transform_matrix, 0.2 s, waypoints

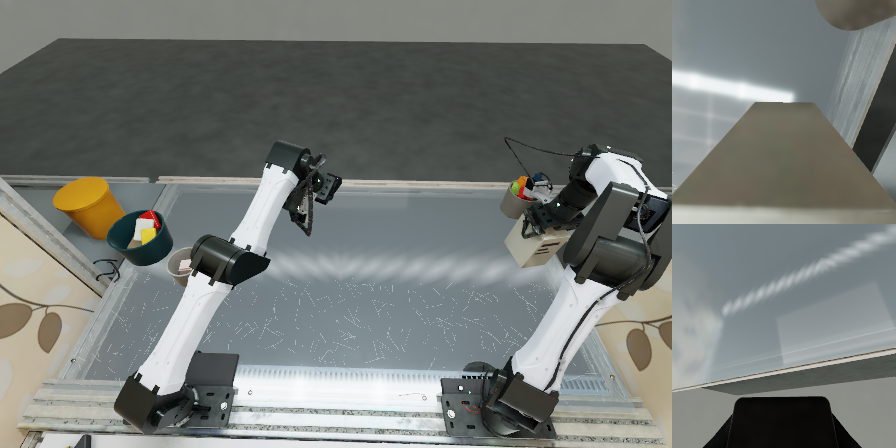R -528 -54 97, -45 23 -86, -46 -89 0, 50. L -394 501 103, -13 -2 -99, -20 98 1, 68. Camera 119 3 715, -65 -2 -76, -3 100 0
right matrix: 0.764 -0.460 -0.452 -0.528 -0.397 -0.888 0.232 -0.054 -0.508 0.003 -0.861 0.097; gripper: 0.050
left matrix: -0.971 -0.202 -0.130 -0.394 -0.202 0.979 -0.020 0.501 0.131 0.007 -0.991 0.103; gripper: 0.068

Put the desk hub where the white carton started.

right matrix: 0.811 -0.378 -0.446 -0.542 -0.330 -0.926 0.183 -0.090 -0.483 -0.001 -0.876 0.084; gripper: 0.034
left matrix: -0.972 -0.202 -0.124 -0.394 -0.200 0.979 -0.022 0.499 0.126 0.004 -0.992 0.094; gripper: 0.052
